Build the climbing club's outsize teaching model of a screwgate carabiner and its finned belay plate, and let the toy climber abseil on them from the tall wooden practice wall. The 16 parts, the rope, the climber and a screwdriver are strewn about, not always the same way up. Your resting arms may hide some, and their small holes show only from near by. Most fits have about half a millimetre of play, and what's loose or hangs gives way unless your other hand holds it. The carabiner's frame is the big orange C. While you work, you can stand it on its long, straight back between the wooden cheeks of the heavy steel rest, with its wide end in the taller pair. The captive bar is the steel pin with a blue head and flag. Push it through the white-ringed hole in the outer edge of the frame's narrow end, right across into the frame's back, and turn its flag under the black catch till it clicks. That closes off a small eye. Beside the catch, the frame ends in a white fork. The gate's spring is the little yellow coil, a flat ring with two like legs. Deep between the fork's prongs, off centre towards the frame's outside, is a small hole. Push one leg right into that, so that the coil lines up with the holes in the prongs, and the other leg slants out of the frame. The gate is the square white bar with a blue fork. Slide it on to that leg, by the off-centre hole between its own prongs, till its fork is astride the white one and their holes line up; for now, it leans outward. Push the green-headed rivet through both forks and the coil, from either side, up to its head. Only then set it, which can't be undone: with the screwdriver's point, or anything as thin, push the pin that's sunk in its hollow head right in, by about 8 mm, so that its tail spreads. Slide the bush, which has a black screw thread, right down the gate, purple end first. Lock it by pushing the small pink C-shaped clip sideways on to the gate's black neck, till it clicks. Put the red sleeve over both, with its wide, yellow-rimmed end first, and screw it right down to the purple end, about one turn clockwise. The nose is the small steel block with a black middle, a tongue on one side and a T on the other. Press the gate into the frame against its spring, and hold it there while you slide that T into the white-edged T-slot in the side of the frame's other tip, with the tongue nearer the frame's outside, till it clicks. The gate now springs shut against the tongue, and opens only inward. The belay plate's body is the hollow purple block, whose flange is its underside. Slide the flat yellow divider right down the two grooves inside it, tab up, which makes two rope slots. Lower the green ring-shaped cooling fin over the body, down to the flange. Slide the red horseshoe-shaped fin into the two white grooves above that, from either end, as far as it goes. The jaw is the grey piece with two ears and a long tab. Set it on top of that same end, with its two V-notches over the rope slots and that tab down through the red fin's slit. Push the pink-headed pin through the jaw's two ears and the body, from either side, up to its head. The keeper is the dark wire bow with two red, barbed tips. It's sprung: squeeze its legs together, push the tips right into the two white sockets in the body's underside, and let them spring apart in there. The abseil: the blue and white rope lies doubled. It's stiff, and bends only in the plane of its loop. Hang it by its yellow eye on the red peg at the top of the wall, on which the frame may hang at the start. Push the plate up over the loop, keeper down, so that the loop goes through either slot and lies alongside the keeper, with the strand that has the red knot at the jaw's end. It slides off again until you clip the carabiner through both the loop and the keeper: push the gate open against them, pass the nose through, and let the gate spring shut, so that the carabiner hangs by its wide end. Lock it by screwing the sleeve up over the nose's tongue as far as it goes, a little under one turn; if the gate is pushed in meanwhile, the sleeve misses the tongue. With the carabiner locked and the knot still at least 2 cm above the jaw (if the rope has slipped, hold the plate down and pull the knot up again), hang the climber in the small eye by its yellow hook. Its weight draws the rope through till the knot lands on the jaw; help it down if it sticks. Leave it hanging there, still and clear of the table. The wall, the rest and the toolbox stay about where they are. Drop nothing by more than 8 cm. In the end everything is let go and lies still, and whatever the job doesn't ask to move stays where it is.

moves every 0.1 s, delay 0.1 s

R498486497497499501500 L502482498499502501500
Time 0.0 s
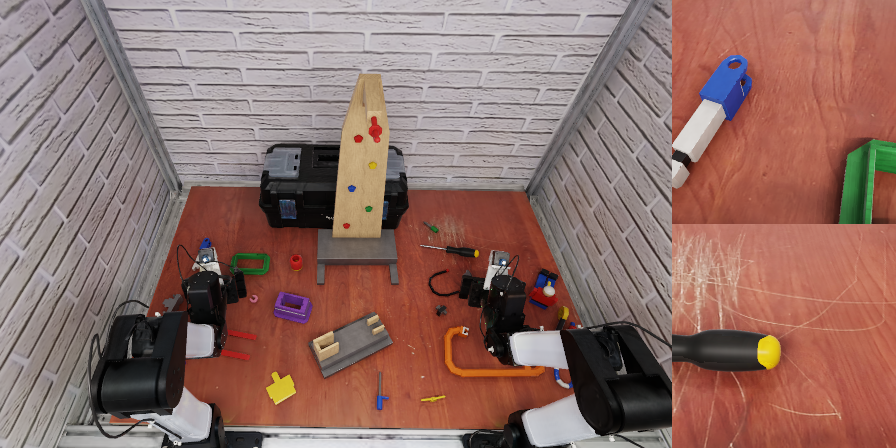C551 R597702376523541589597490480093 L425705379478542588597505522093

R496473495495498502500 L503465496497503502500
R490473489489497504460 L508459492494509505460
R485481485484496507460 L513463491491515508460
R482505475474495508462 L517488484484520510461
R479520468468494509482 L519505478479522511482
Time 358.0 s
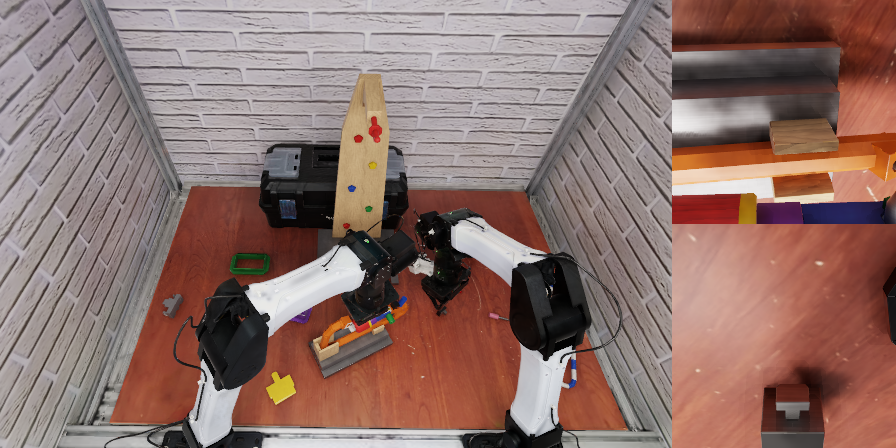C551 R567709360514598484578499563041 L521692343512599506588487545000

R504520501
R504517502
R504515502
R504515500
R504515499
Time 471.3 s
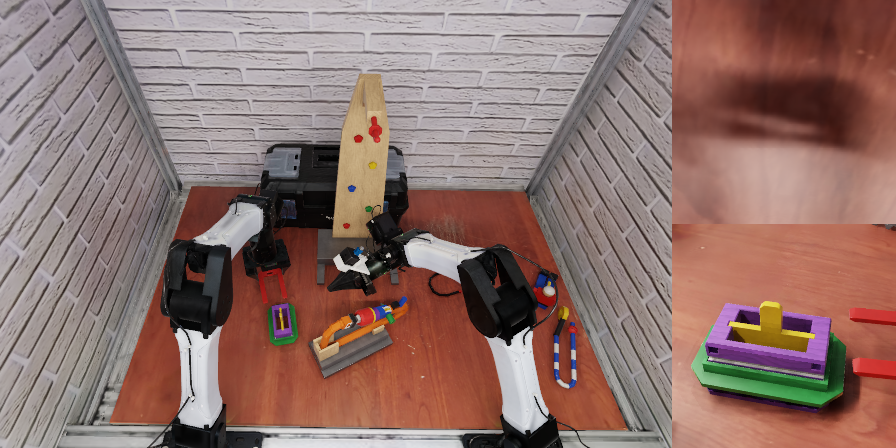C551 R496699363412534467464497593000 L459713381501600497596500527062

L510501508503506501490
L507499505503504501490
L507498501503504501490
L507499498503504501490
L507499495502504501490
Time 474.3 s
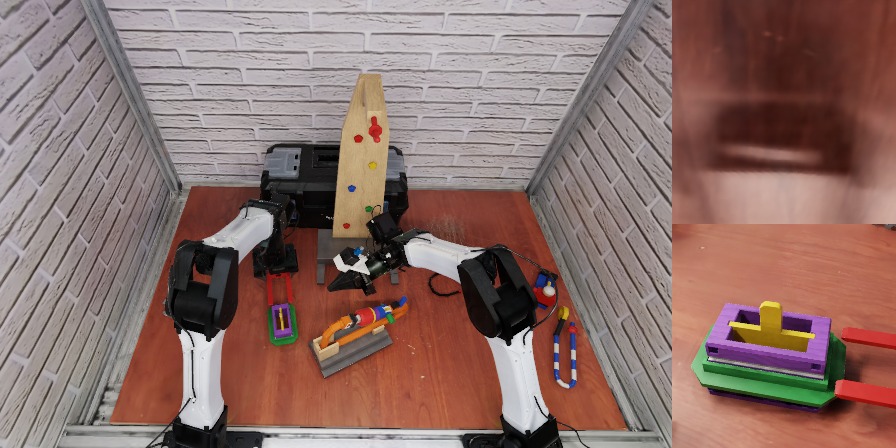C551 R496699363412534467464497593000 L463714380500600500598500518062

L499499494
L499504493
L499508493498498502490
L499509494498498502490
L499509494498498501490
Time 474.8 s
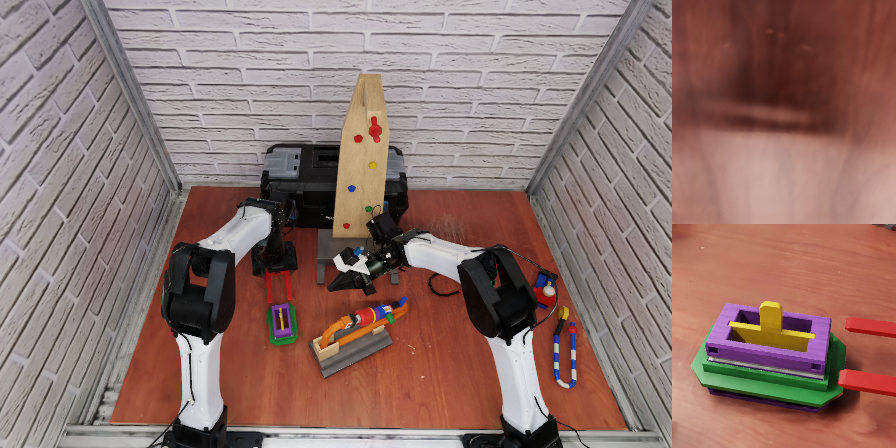C551 R496699363412534467464497593000 L463711380500600502598500518062

L500507495
L500505498
L501502501
L501501502
hold
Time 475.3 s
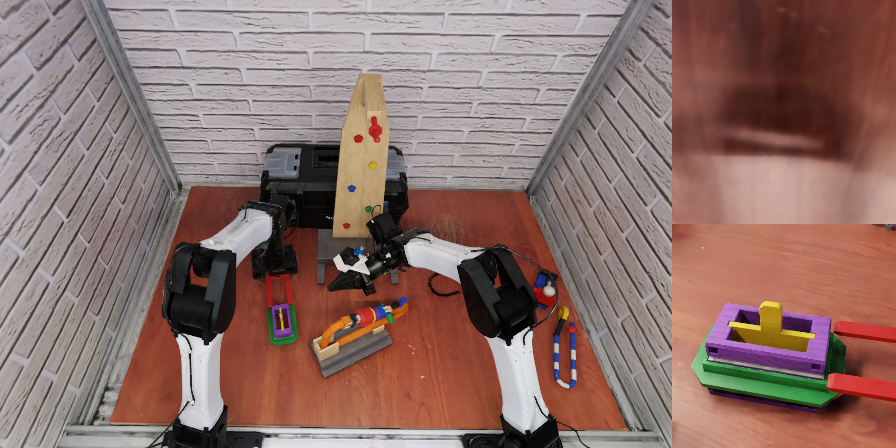C551 R496699363412534467464497593000 L463713379499600501598501519062

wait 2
L500501499
L500501498
L500501497
L500501495
L501500495
L501498496
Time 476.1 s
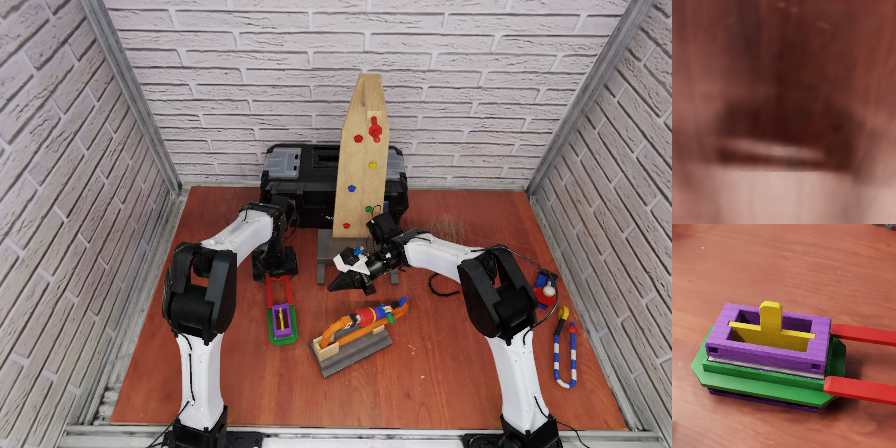C551 R496699363412534467464497593000 L463714378499600501598501519062

L501498495
L501498495
L501498494
L501499493
L501499494
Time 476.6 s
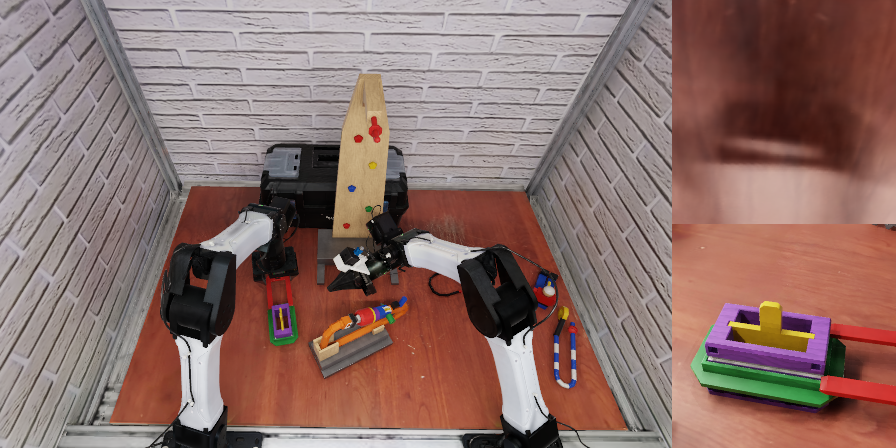C551 R496699363412534467464497593000 L463714378499600502598501519062

L501499495
L501499496
L501499496
L501499496
L501499496
L501499497
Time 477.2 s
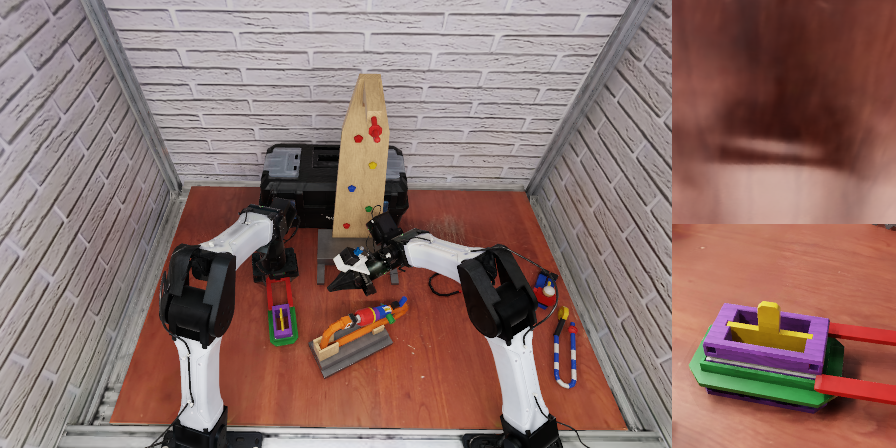C551 R496699363412534467464497593000 L464714377499600502598501519062

L500499498
hold
hold
R497487501505504495500
R495475503510507489500
R493457497515510485500
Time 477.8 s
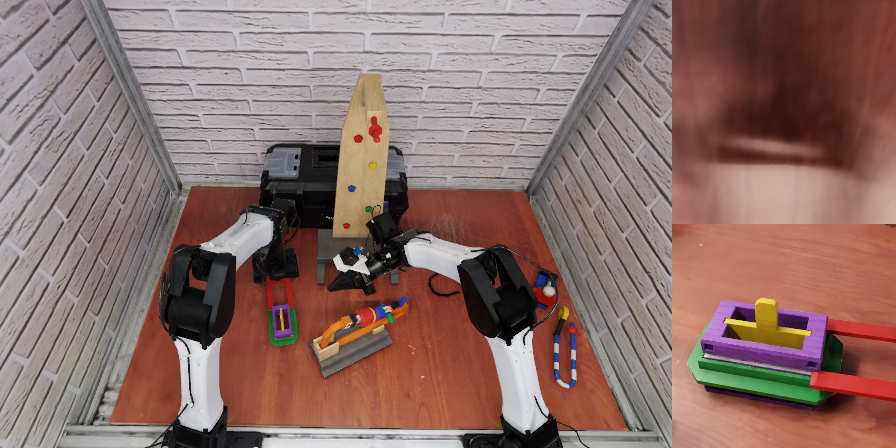C551 R497699363412536469465497594000 L464714376499600501598501519062

R489440488518511484500
R488435476519513484500
R491442469518515483500
R495460467516518482500
R496473469515521482500
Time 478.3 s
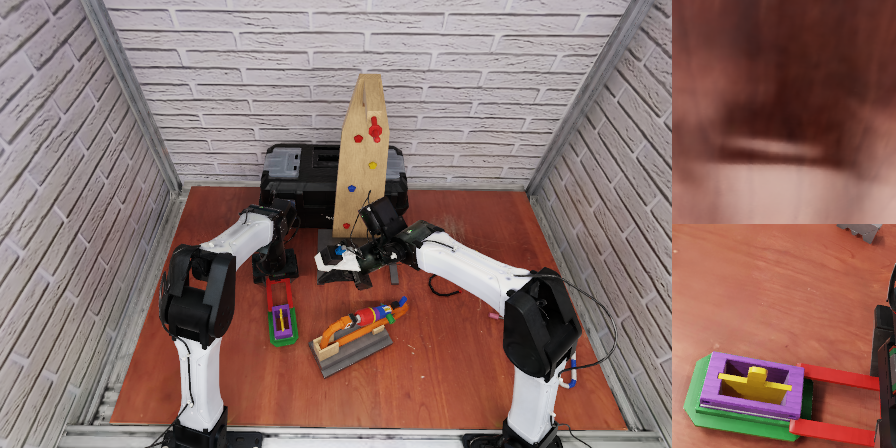C551 R491675354417555488472479594000 L464714376499600501598501519062

R496490475515523482500
R494498482515524483500
R493507492516524485500
R492512499516523487500
R491517504517522488500
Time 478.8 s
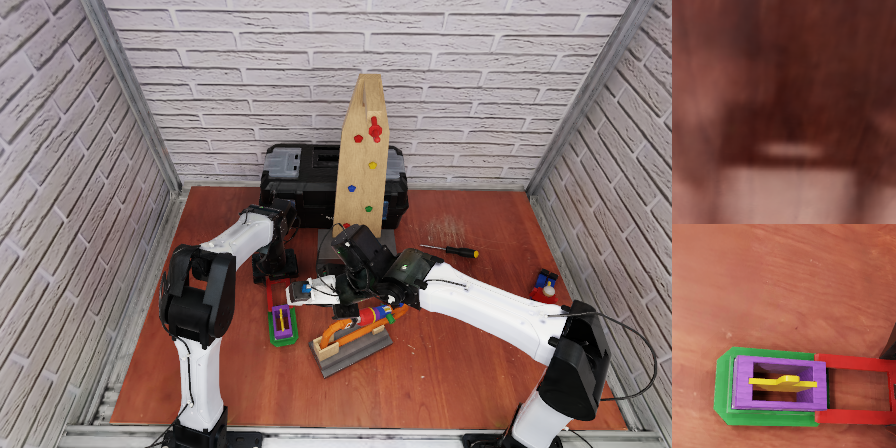C551 R486673340431572512483468593000 L464714376499600501598501519062

R487516507517521491500
R483521509518519492500
R481530509517518491500
R481534509517517491500
R481533508518516492500
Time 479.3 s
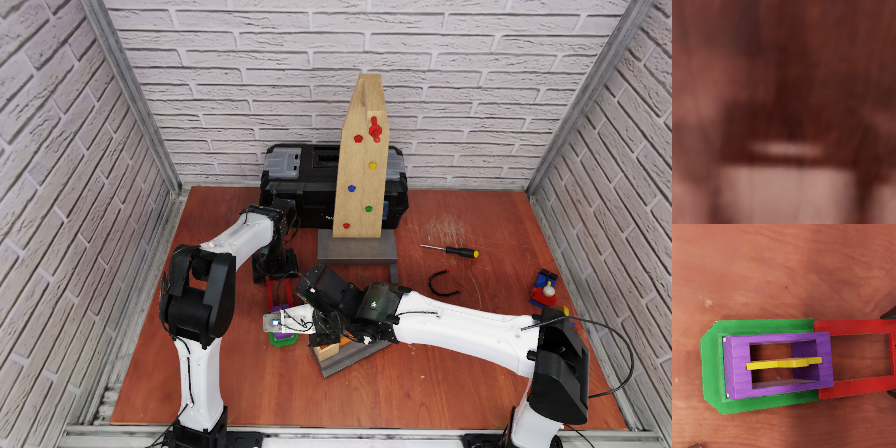C551 R480683336448578534490455589000 L464714376499600501598501519062

R480531507519515494500
R479529506520514495500
R480526507519512497500
R481520508518511498500
R482511509516510501500
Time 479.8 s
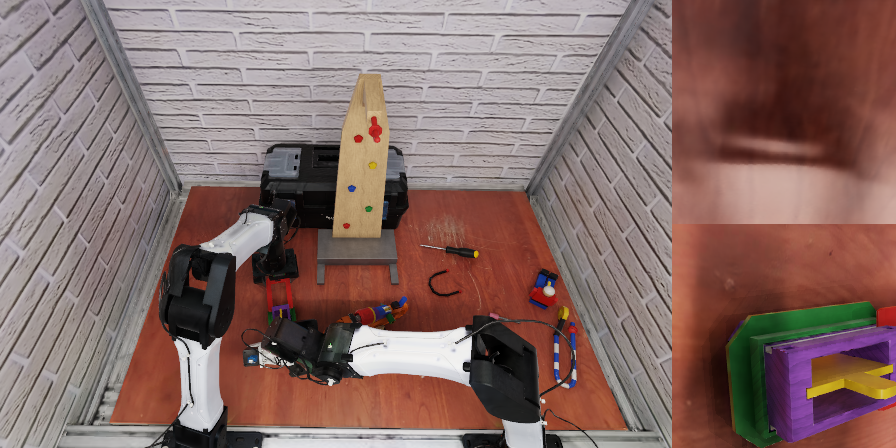C551 R475702333465578552489442581000 L464714376499600501598501519062

R484505511513508504500
R486502512511507505500
R488502512508506506500
R490503510507505505500
R490501508506504505500
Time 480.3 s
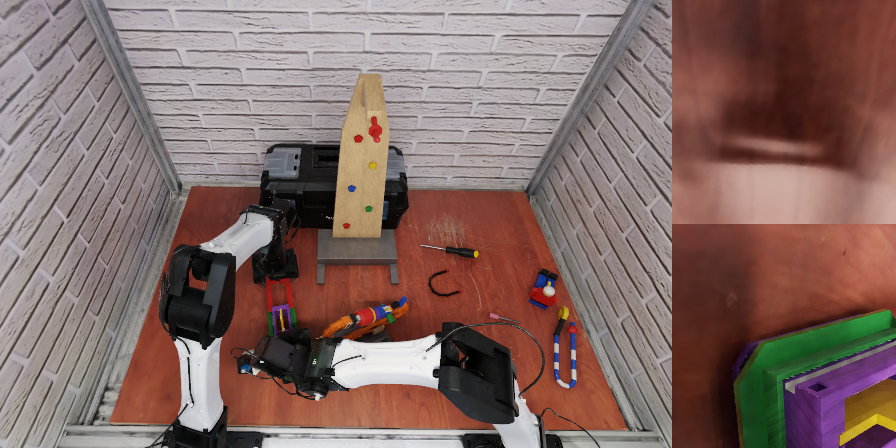C551 R473709334470574560491435576000 L464714376499600501598501519062

R492501509505503505500
R492502509505503504500
R493504510505503504500
R495506511504503503500
R496504511504503502500
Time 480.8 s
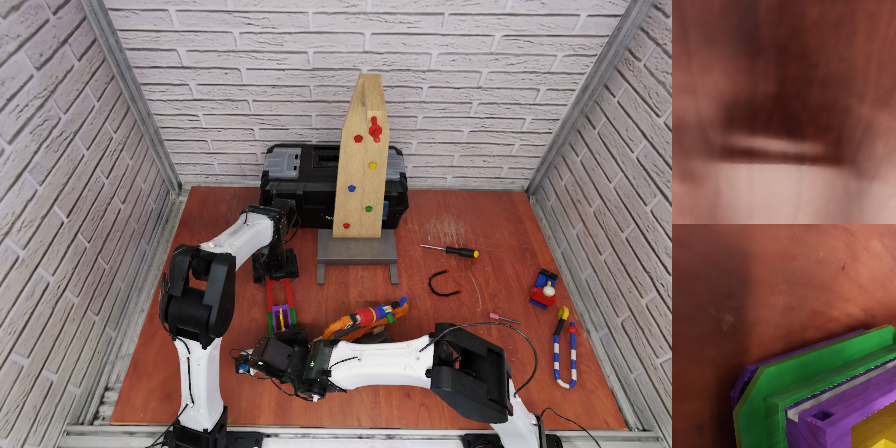C551 R471711335469573561493434575000 L464713376499600501598501519062

R497501509504503502500
R497500508504502502500
R497499508504502502500
R497498508504502502500
R497499508504503502500
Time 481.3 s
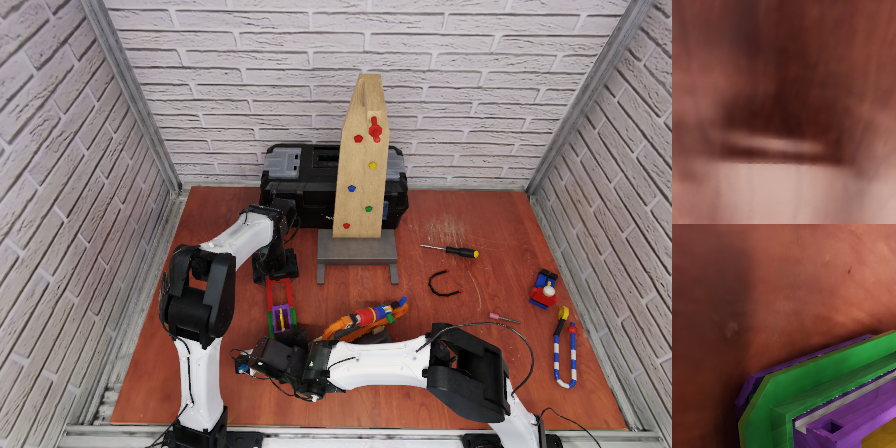C551 R470711336469572561493434575000 L464713376499600501598501519062

R498499507504502502500
R499499505503502501500
R499498503
hold
hold
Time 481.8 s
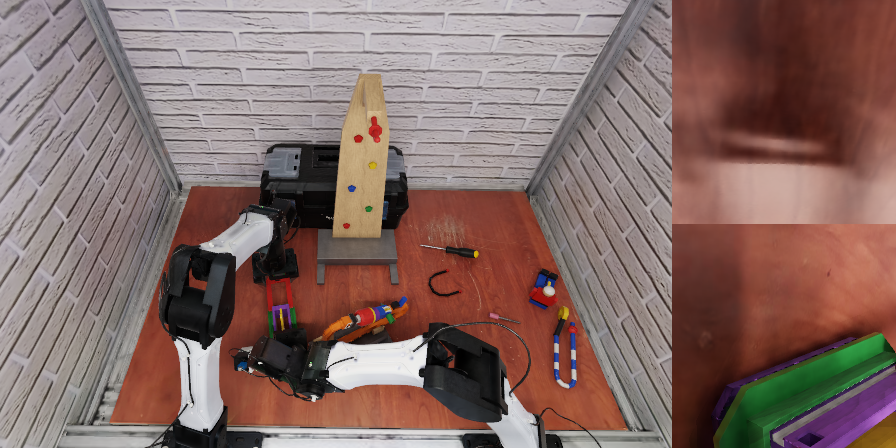C551 R470711337469570565495431572000 L464713376499600501598501519062

hold
L501500498500500500509
L502500496500501500500
L502501494
L503502492499502500500
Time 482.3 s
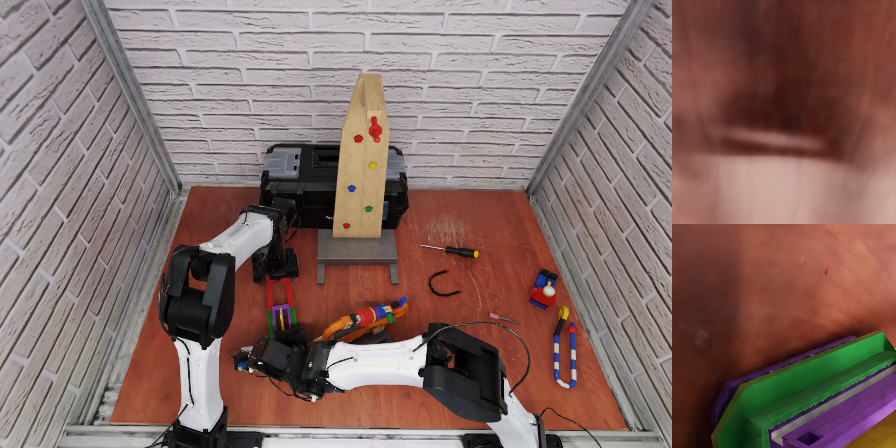C551 R470711338469570565495431572000 L464713376499600502598501519062

L503505489
L503507486
L502508485
L502507485
L502507486
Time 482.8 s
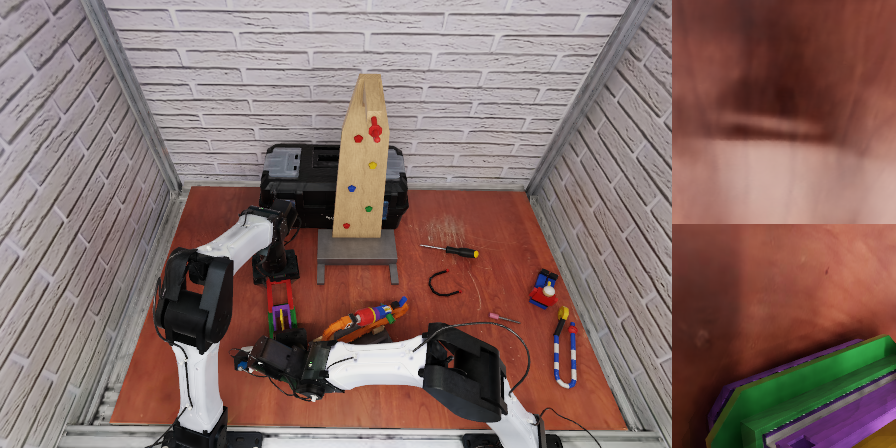C551 R470711338469570565495431572000 L464712374499600502598501518062

L502507486
L502507485
L502508483497500501500
L501508482496500501500
L501508482496499501500
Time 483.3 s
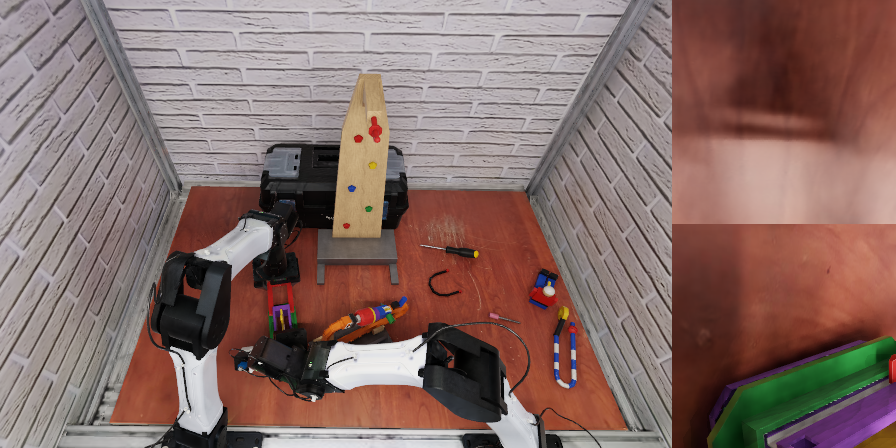C551 R470711338469570565495431572000 L465711372499600504599500517062

L501508483497499501500
L501508484497499501500
L501508484
L501508484
L501508484497499500500
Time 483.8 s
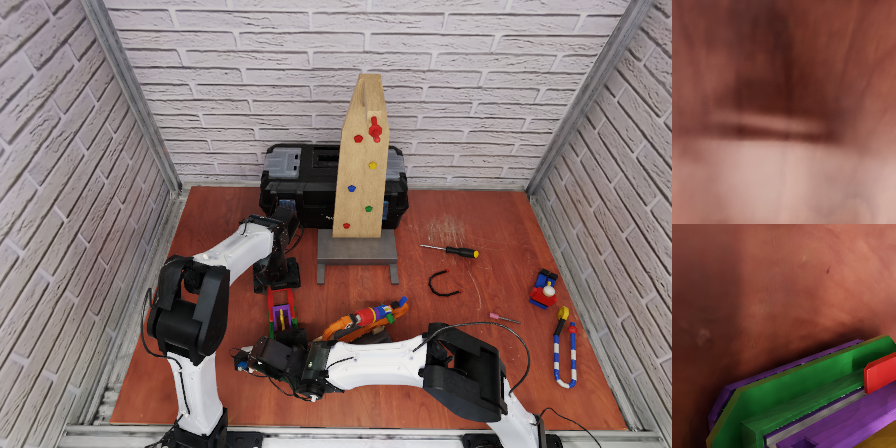C551 R470711338469570565495431572000 L466712368499600503599500517062

L501508484
L502507484
L502508485497499501500
L502508484497499501500
L502508484497499501500
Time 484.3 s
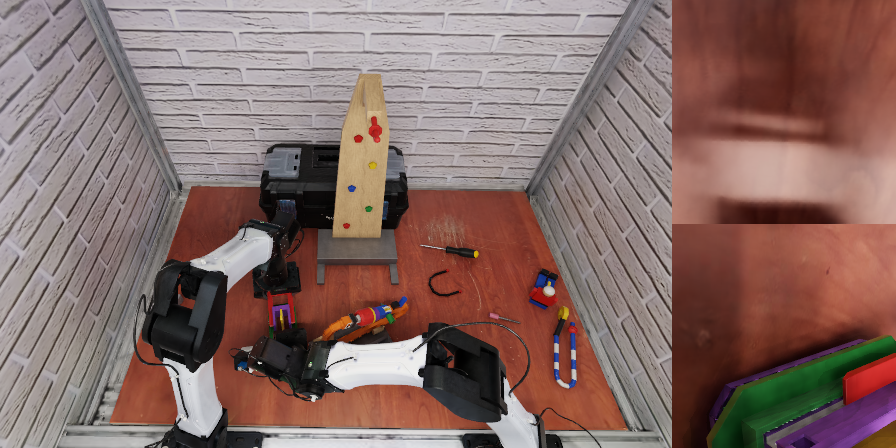C551 R470711338469570565495431572000 L466711365499600503599500517062

L501508484497499501500
L501508485
L501508485
L500508485
L501508485
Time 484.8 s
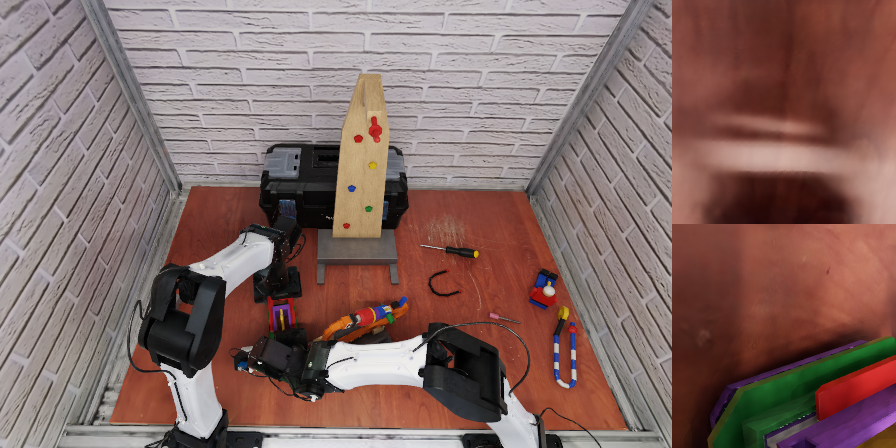C551 R470711338469570565495431572000 L467711362499600503599500517062

L501508485
L501508485
L501508485
L501508485
L501508485
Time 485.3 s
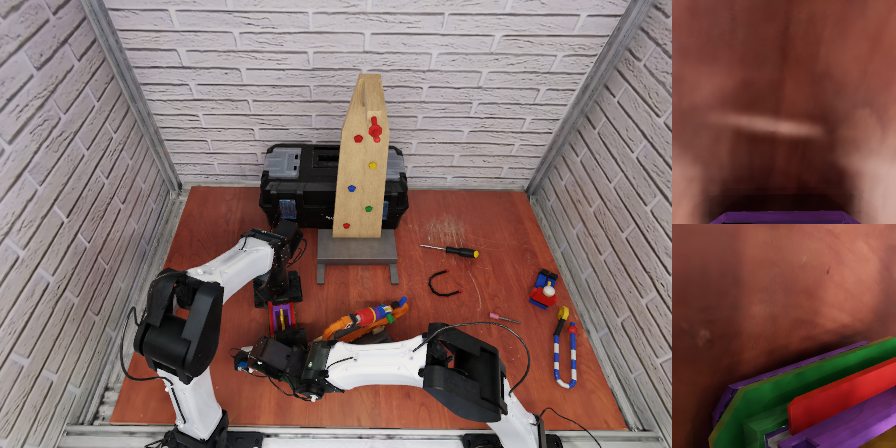C551 R470711338469570565495431572000 L467711359499600503599500517062

L501508485
L500508484
L500508484497499501500
L500509484496499501500
L500510484495499501500
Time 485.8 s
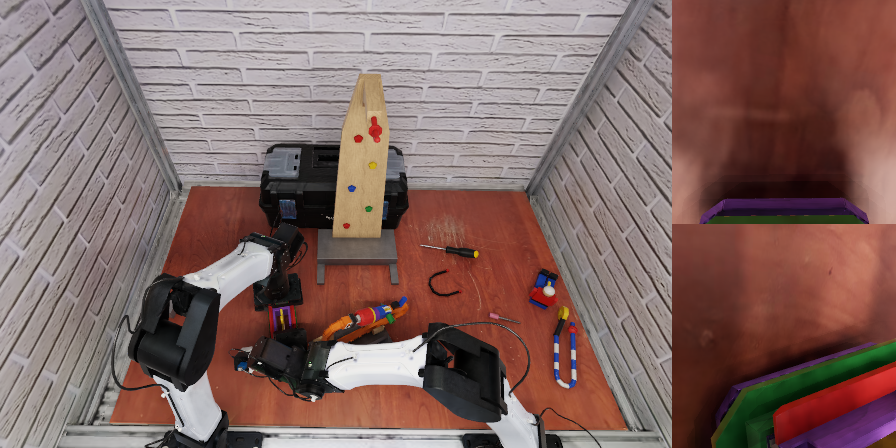C551 R470711337469570564495431572000 L468711358499600506598500517062

L500510485494499501500
L500510485494499501500
L500510485494500501500
L500510485494500501500
L500510485494500501500
L500508486494500500500
R500498502 L500506487494500500500
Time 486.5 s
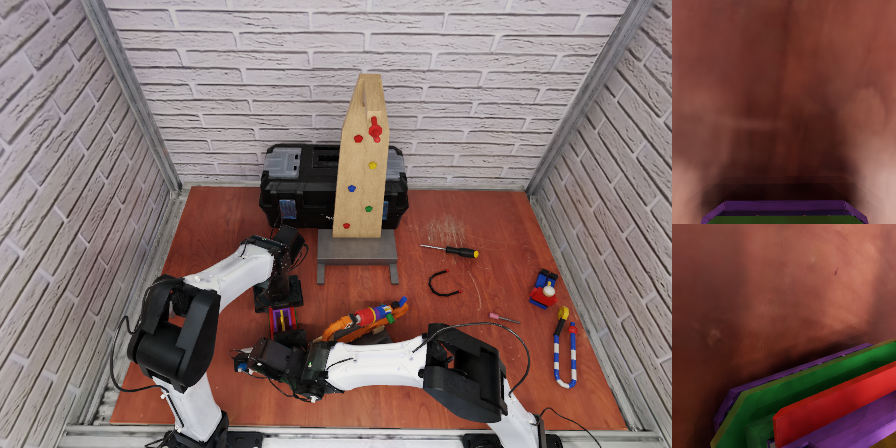C551 R470712337469570564494432573000 L468712357499600506598500518062

R500498504 L500505489495500500500
R500498504 L500504490495501500500
R500498504 L500503490495501500500
R500498504 L500503490495501500500
R500498504 L500502493497500500500
R500498504 L500502496498500500500
R500498504 L500501499499500500500
R500498504
R500498503
R500498503
R500498503
R500498503
R500498503
R500498503
R500498503
R500498503
R500498503 L500501500499500500516
R500498503 L500501499499500500516
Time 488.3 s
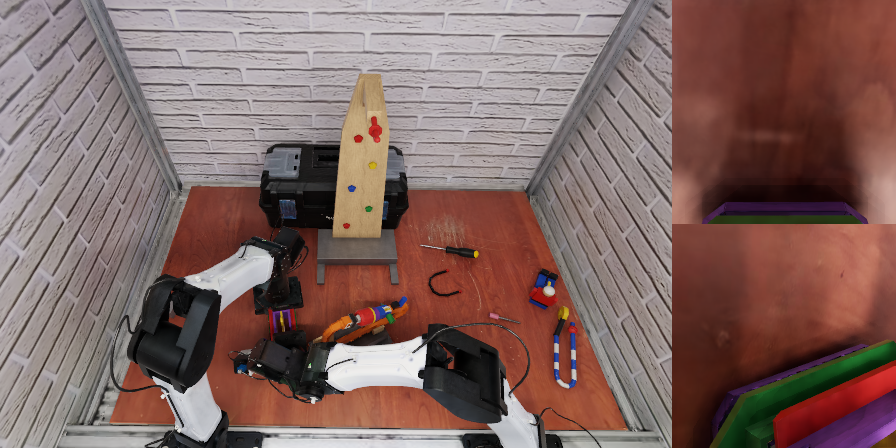C551 R470712337469570564495431573000 L468712356499600504598500519065

L500500504502500500510
R499504489498497498500 L498500514506499500500
R499506485497496497500 L498500516507499501500
R499506485497496497500 L498500515506499501500
R500506487497496497500 L499500512505500501500
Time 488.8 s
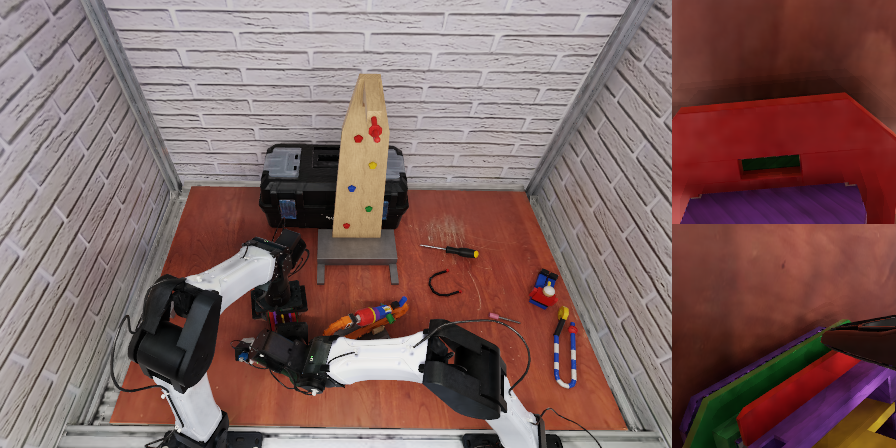C551 R470710341470567567500429571000 L469713353500600500598500518077

R501506491497497498500 L498500509504500501500
R502505495498498498500 L498499506
R502503498 L498499504
R502502499 L498499501
R502502500
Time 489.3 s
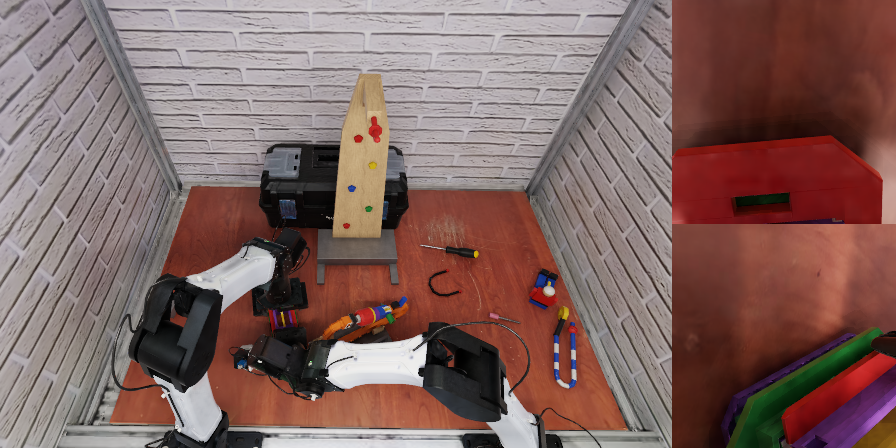C551 R470711338469569565496431572000 L469713356499600504598500518077

hold
hold
hold
R503483496 L495482500501499501500
R503465492 L489466501502497502500
R509453493500503502532 L475467505506493505496
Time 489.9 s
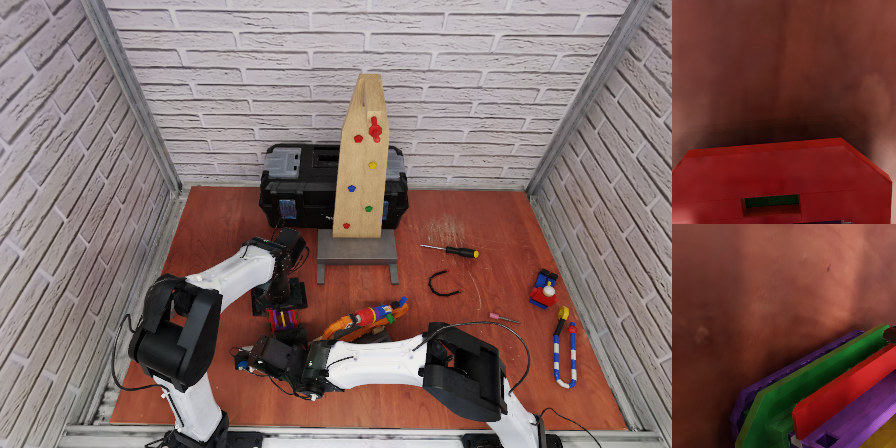C551 R471712337471571564494431573000 L468712356498600504598501518077

R511440495502506507532 L464474510511490507500
R510442499503507509519 L464486507510490507500
R516448503503510510500 L461495506510489509500
R523458505503513509500 L460497508512487511500
R520470504503511506500 L471495509512490508500
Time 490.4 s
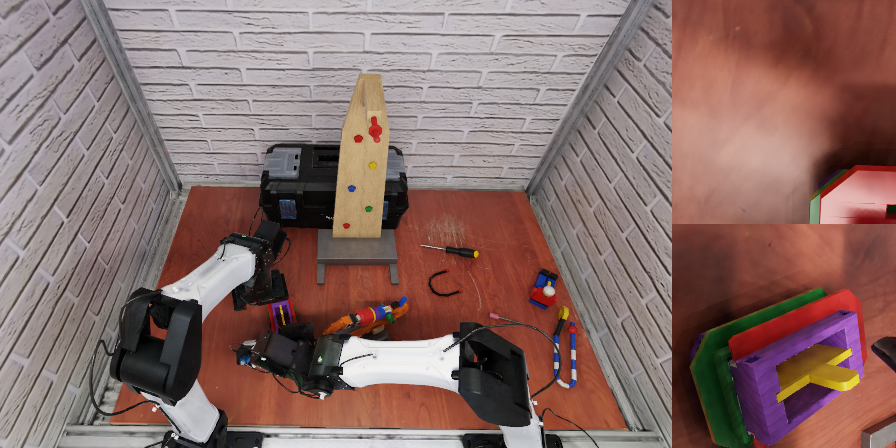C551 R475698335470569566500431573031 L455707358489599511595507530074

R523471505503512506500 L471490510514488509500
R524471506503512507500 L471488510515487510500
R528468506504513508500 L468488508517484513500
R530463507504514509500 L468486507517482514500
R529462508504515510500 L473485507518481515500
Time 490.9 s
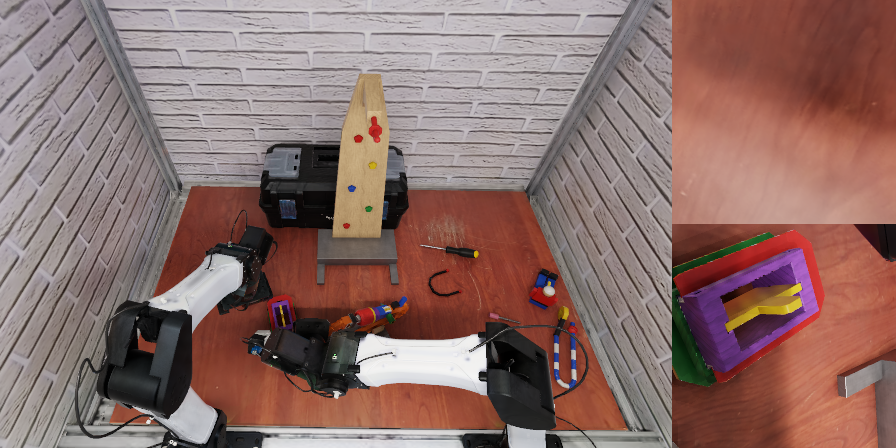C551 R483691336475567570511430571031 L443706359474594521588515544074

R530464509504515509500 L476485507519480515500
R532467509504515509500 L480487506519480516500
R533470509504515508500 L484488506520480516500
R533470509504516508500 L485490506520480515500
R533470510504516508500 L485494506520479515500
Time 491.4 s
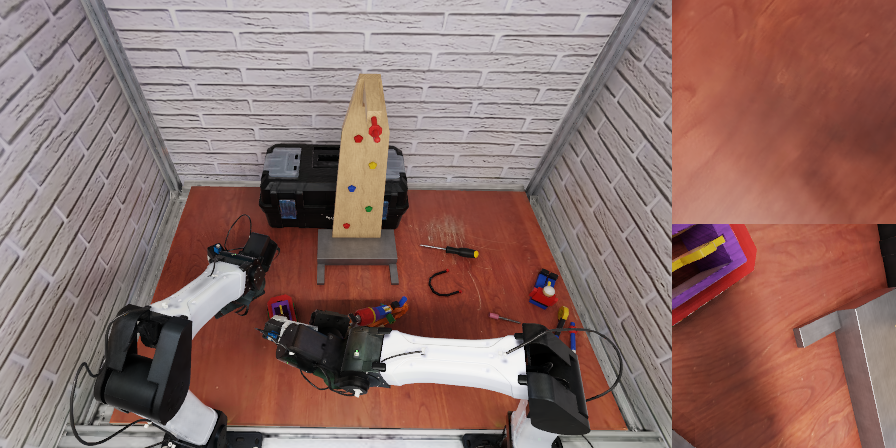C551 R491681337479564574526430567031 L435703360452583529573520565074

R534472510505516509500 L483499504518480515500
R535473510505516509500 L483503503518481515500
R539473510505517509500 L483503501517483514500
R541471511505518510500 L484502502516485513500
R546470512505520512500 L486501502515487512500
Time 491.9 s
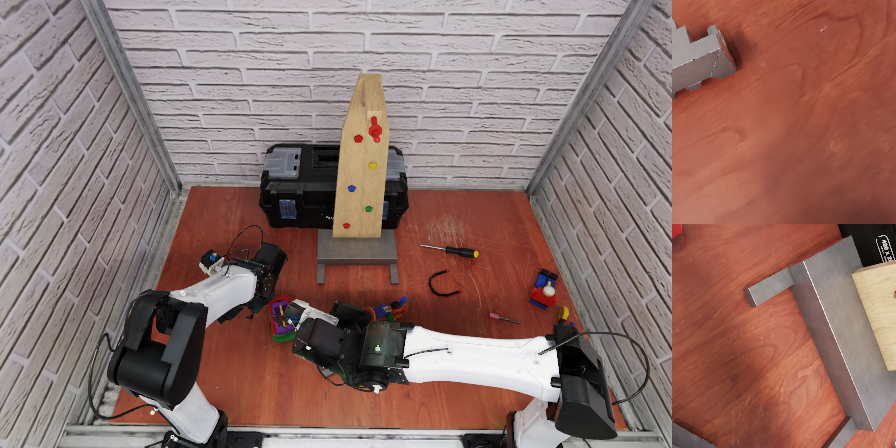C551 R502675338486560578541432560031 L429705361433568530554517583074

R550470512506522513500 L488501501513489511500
R545474511506520511500 L490500500510492509500
R546477511506521511500 L490500499509493508500
R548479511506522512500 L490501499509493508500
R544482509505519510500 L491502498507494508500
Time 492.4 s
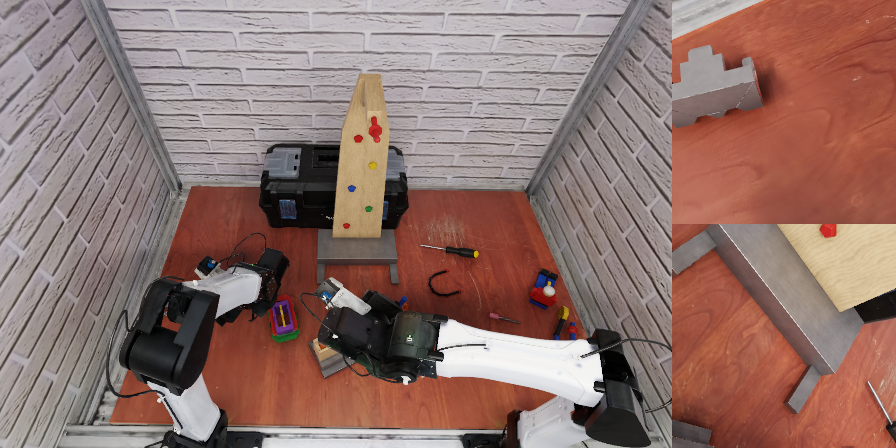C551 R516667341495557582561436547031 L425706362423557529542511590074

R546481509506521511500 L490503497507494508500
R548481510506522513500 L489502496508494508500
R541485509505519510500 L490501497507495507500
R545487509506521511500 L488502496507494508500
R547488508506523512500 L487503496507494509500
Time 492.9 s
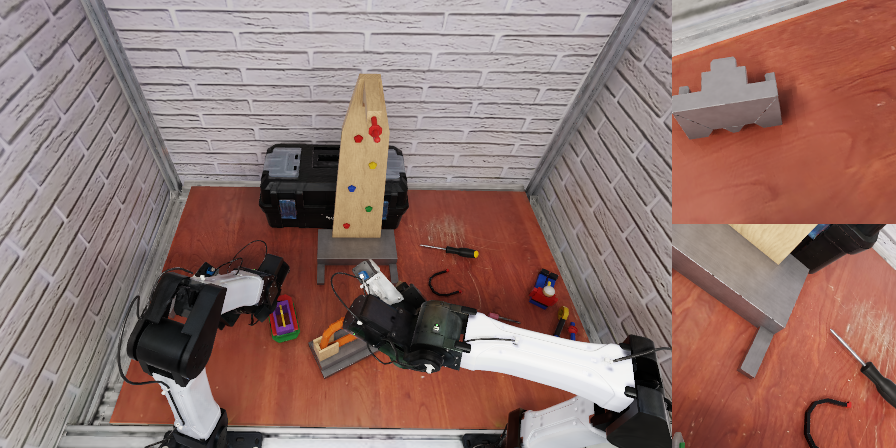C551 R530664344507555583577444530031 L423708361418550528536507593074

R552491509506526513500 L484505494508493510500
R554491510506527514500 L483505494508493510500
R552494509506528514500 L483503494509492510500
R549497508505528514500 L484502495509493510500
R546500508505528513500 L489500496507495508500
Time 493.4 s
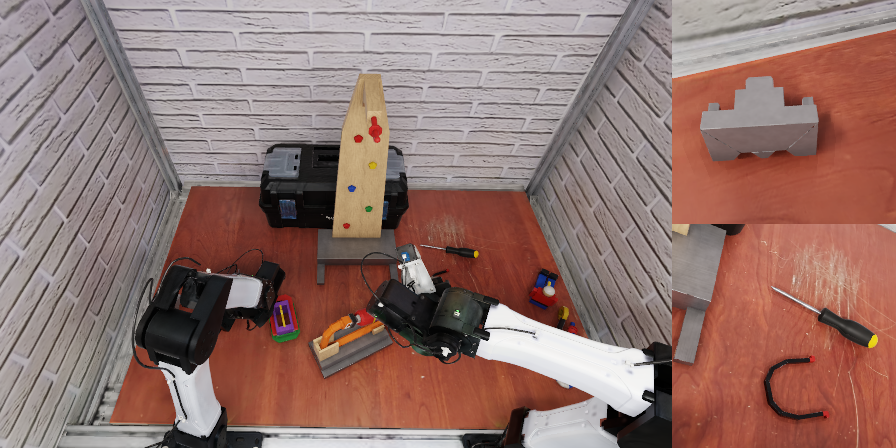C551 R547664348523555580590456504031 L417711359412541524527503596074

R545503507504528512500 L493499497505497506500
R543507506504527512500 L497497498504499505500
R540509505503527512500 L497497498502499504500
R536513504501527512500 L498498498501499504500
R533515504500527512500 L498499498500500503500
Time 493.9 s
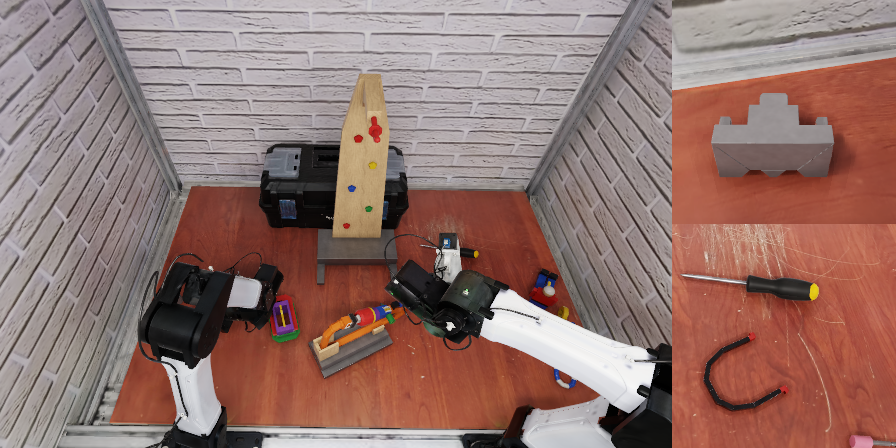C551 R562666352541558570591471472031 L415711359410537523524498597074

R531519504499527511500 L498499498
R529519504500527512500 L499498498
R528518504500527512500
R526518503500527511500
R525519503499527511500
